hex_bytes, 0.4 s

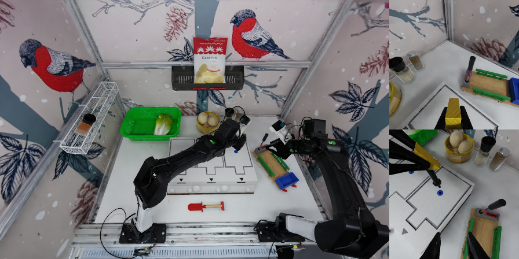R 345 610 419, -45 71 54, 78 1 63, 33. L 228 610 480, 70 43 56, 63 -1 -78, 12. Camera 878, 0 76 65, 100 0 0

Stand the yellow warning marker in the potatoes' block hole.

7FE7F57FB80A80B7F5A4F6C78118907E17CE81EFFF
